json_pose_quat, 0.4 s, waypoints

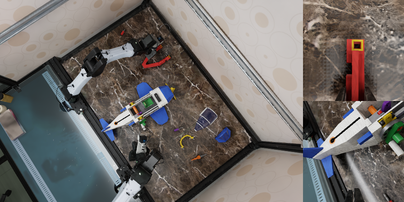R 156 -144 173, 5 74 -68, 75 -48 -46, 3. L 581 264 22, 46 -1 -89, -1 -100 0, 20. Camera 262 -157 1346, 9 12 -99, 81 -59 0
{"right": {"position": [0.156, -0.144, 0.173], "rotation": [0.356, -0.838, -0.367, -0.187], "gripper": 0.003}, "left": {"position": [0.581, 0.264, 0.022], "rotation": [0.003, 0.971, -0.005, 0.238], "gripper": 0.020}}

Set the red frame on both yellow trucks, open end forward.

{"right": {"rotation": [0.356, -0.838, -0.368, -0.188], "gripper": 0.002}, "left": {"position": [0.573, 0.255, 0.179], "rotation": [0.008, 0.962, -0.008, 0.272], "gripper": 0.000}}
